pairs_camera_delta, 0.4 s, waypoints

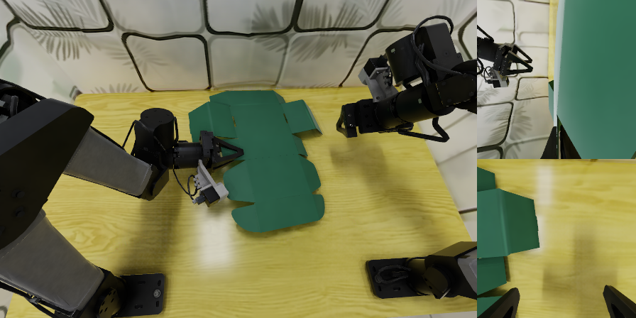R 279 -82 505, -5 4 100, 99 -11 6, 89. L -2 -12 505, 95 -4 30, -25 47 85, 3. Camera 521, 3 -42 -91

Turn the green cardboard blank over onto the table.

R: position x=+39 y=-28 z=-55 rotation rx=+0.2 ry=-1.9 rz=-1.7 grip=+3 | L: position x=+2 y=-13 z=-18 rotation rx=-3.0 ry=+1.4 rz=-1.5 grip=-3
